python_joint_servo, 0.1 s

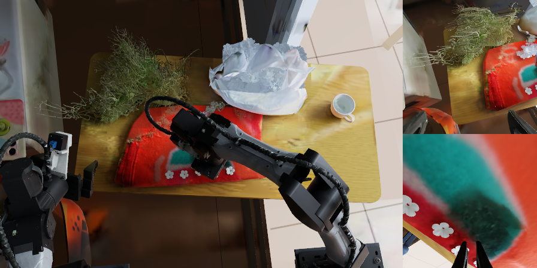R joints 47 123 92 -61 0 -7, 267 -21 32, -3 -3 -100, 81 -58 -1, 12. L joints 9 48 40 -37 21 19, 265 292 186, 71 -25 -66, -32 -95 1, 93. Camera 4 30 1124, 31 -2 -95, -8 -100 0
right.servo_j([0.828, 2.145, 1.602, -1.071, -0.002, -0.126])
right.gripper.move(0.012)
left.servo_j([0.163, 0.844, 0.704, -0.640, 0.366, 0.329])
left.gripper.move(0.093)

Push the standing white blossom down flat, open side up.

right.servo_j([0.849, 2.084, 1.541, -1.039, 0.003, -0.095])
